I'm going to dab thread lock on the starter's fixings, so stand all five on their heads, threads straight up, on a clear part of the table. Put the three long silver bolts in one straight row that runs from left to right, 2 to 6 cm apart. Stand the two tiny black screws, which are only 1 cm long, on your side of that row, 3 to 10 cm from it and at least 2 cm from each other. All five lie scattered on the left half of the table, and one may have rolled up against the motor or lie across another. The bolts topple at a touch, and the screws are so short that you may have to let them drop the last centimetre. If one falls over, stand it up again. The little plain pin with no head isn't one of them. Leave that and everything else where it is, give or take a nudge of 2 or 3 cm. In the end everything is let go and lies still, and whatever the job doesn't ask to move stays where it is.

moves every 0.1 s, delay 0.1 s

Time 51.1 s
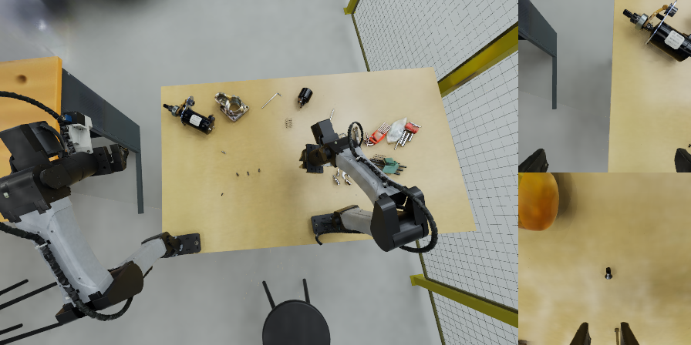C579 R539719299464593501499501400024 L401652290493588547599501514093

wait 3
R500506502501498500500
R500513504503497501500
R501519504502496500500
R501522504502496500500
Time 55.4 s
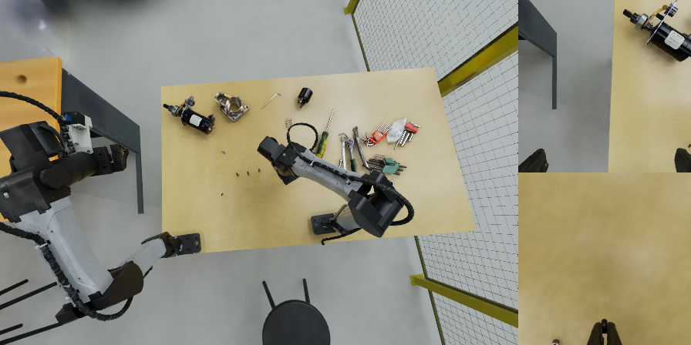C579 R521719291507599507556501417006 L401652290493588547599501514093

R466486500534465471496
R462486502537464475496
R456487501541464480496
R450487501543462485496
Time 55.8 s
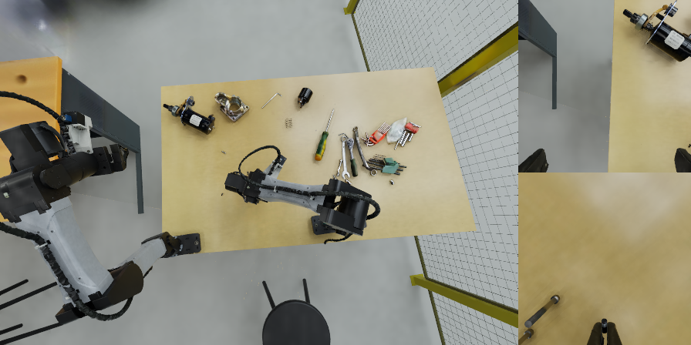C579 R507719285522589540584503447006 L401652290493588547599501514093

R445489498544462491496
R440489496544462496496
R450493494540466498496
R461498491537471499496
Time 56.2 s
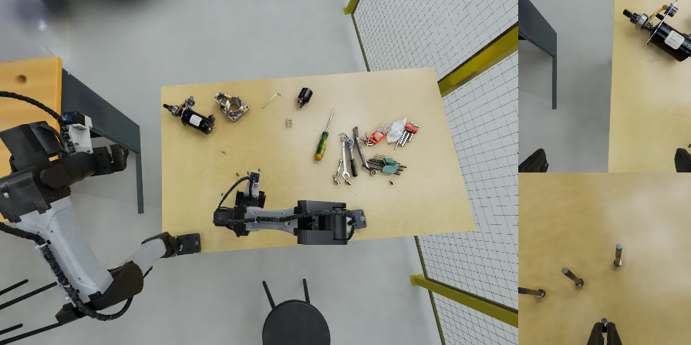C579 R492720279506567574599505487006 L401652290493588547599501514093

R475504495529479499496
R482508497523486501496
R488507501516492502496
R492507502512496502496
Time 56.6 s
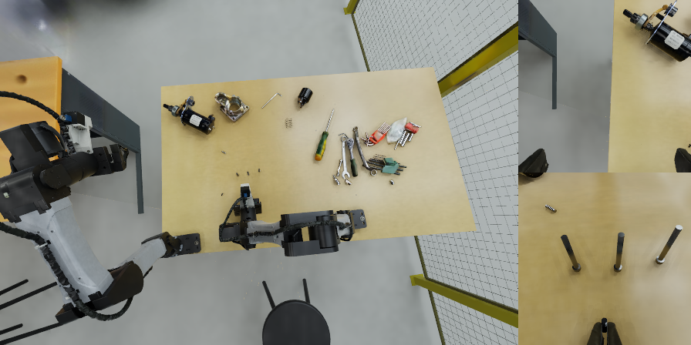C579 R486726276490549587599501511006 L401652290493588547599501514093

R494501502509498502496
R496499501508499502496
R498499500506499501496
R499499499505499500496
